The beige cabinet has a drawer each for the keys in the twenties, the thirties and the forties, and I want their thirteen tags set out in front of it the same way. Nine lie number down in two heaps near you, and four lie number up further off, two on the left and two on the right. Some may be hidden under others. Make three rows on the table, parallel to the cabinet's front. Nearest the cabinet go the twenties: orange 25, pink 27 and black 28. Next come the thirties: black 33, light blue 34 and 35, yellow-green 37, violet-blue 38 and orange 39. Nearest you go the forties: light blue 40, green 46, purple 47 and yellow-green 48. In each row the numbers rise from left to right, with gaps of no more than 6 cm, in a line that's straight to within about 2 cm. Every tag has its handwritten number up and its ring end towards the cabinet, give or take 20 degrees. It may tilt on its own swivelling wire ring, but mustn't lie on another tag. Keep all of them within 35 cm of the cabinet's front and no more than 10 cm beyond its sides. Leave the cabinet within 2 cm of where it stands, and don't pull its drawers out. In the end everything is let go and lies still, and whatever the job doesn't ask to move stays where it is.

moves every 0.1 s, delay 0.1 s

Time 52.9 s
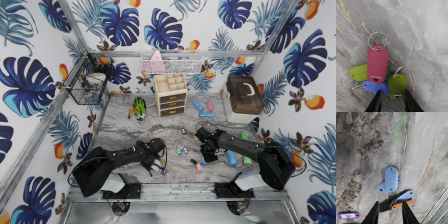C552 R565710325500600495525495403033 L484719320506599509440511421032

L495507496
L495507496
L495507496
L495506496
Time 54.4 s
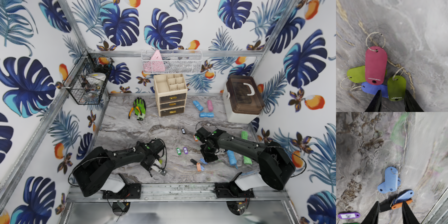C552 R565710325500600495525495403033 L484720320506599509440511421032

L496504497498500501481
L495504496497500502489
L494503494497501502493
L495491494497501502494
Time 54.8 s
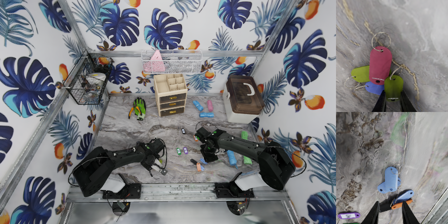C552 R565710325500600495525495403033 L485720321507599511440513421020

L495478494497501502494
L495468494497501502504
L498460497
L503466502500501498490
L503477501500501498504
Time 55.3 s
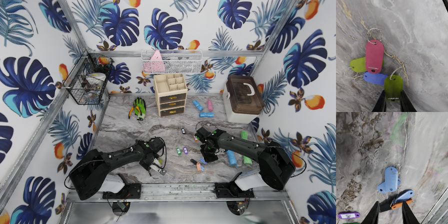C552 R565710325500600495525495403033 L483712319505600508440509421020

L501487500
L503489501
L505488503501501497500
L506488504502501497500
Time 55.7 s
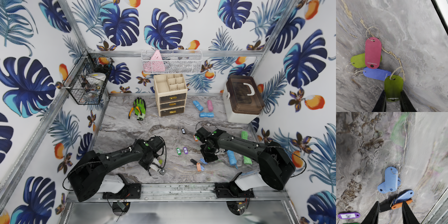C552 R565710325500600495525495403033 L482712318502600506439506421020

L507489504502501497500
L506492503502500497500
L503496501
hold
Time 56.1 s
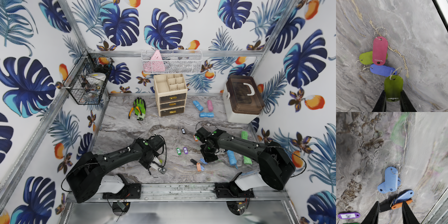C552 R565710325500600495525495403033 L483709319505600508439509421020

hold
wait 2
R495495504506495501500 L509495506496497494500
R491490508512489503500 L518489511492494488500
R484484515523478506500 L530481519485488476500
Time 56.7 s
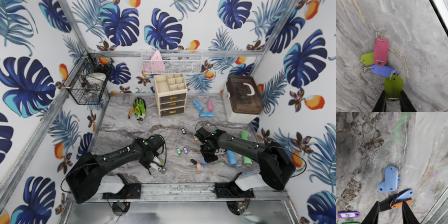C552 R563709325499600498529498404033 L485707321510599506442511419020

R480480521532470508500 L539477521478485467500
R477478526539464509500 L544476519473483459500
R475476530543461510500 L549474517470483453500
R474475532546459511500 L552471516469482449500
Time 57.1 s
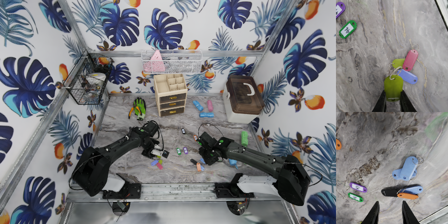C552 R558703327484595526557531424033 L494701330543590491464508407020

R472473533547457512500 L553467518469481447500
R469469534549456513500 L553463521471480448500
R465465533550455514500 L551462522472480449500
R462460531552453515500 L543467519474484456500
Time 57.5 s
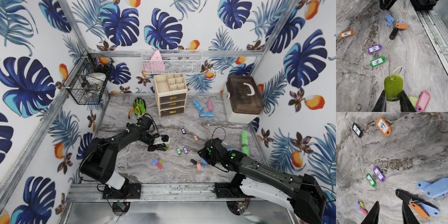C552 R554701332458577549574560470033 L508694336582556487489493401020

R459455528553451516500 L536468520478487462500
R458449526555449518500 L532467521484490468500
R456443523557448519500 L529467521488491471500
R456440518559446520500 L525470517492493476500
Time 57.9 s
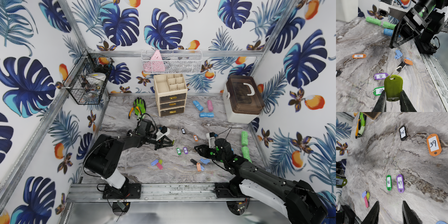C552 R548698340430551550567571523033 L516689342596527493500474403020

R457435513562445521500 L522472513494495479500
R460429511563447522500 L515476508497497484500
R462422512565449523500 L509479504501498489500
R469428508558458520500 L504484500503499493500
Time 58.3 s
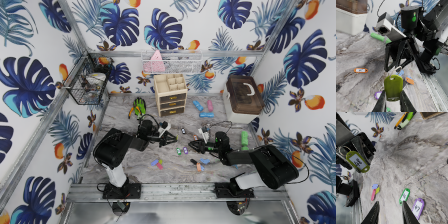C552 R537691346405522524533562572033 L521684347599512497501467406020

R478444501548466516500 L502492497503500496500
R489463493533477510500 L501496496502500497500
R496476493522486507500 L501499496502500498500
R500485493514492504500 L501499497
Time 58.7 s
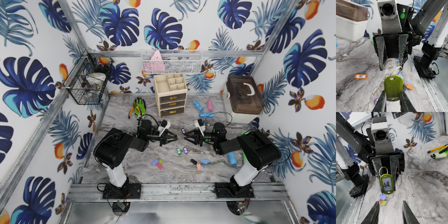C552 R531679347400505504505537593033 L521682346599510497500467405020

R501489497511495503500
R501492499508496502500
R501492500508497502500 L500502501
R500493501506498502500 L500503501
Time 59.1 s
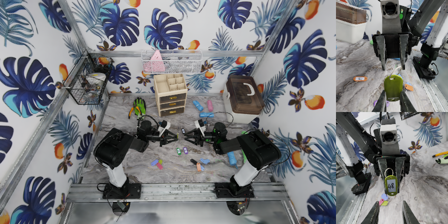C552 R531678346400503500501532595033 L521681346600508497499470405020

R500495502504499502500 L500503501
R500498502 L500502501
hold
hold
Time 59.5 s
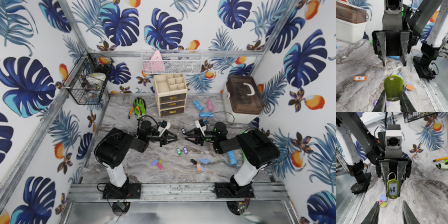C552 R531677346400501499499528596033 L521682346600509497499469405020

hold
hold
hold
R490502502499500500524
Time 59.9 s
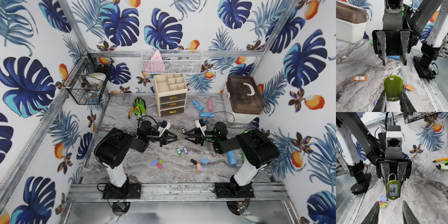C552 R531677346400501499499528596033 L521682346600509497500469405020

R479503503500500500524
R472503503500500500513
R470503502501501501500
R476501504
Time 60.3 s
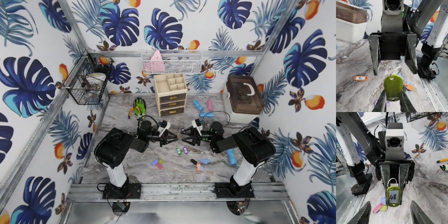C552 R524677346400501496496528596056 L521682346600509497500469405020

R481501505500504501500
R489499505500504500500
R494499504501503500500
R497500503
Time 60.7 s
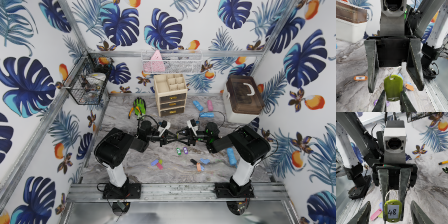C552 R520677346400500497497528596056 L521682346600509497500469405020

R498501502
R498501501
R498501501
R498501501
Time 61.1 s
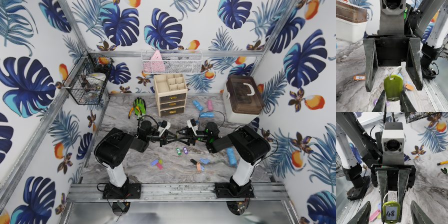C552 R520677347400500498498528596056 L521682346600509497500469405020

hold
hold
hold
hold
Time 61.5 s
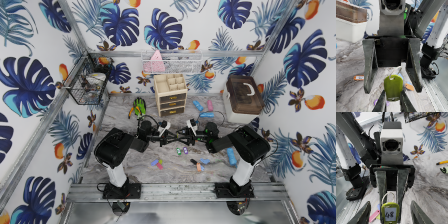C552 R519678347400501499499528596056 L521682346600509497500469405020

R500500500500500500460
R500500499500500500460
R500499499500500500475
R500499500500500500493
